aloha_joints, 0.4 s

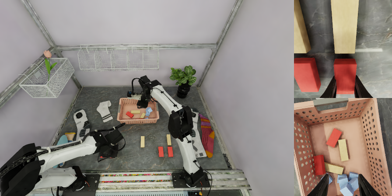R joints 28 131 126 -66 -17 -50, 433 -17 131, 13 41 -90, 98 -18 6, 50. L joints -49 80 39 -47 -2 -47, 141 152 18, 4 0 -100, -3 -100 -1, 28. Camera -50 -63 790, 64 -1 -77, -2 -100 0
[-0.856, 1.394, 0.681, -0.817, -0.039, -0.824, 0.30, 0.494, 2.281, 2.198, -1.156, -0.302, -0.866, 0.53]

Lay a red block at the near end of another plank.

[-0.856, 1.394, 0.681, -0.817, -0.039, -0.824, 0.00, 0.494, 2.417, 2.325, -1.203, -0.378, -1.018, 0.53]
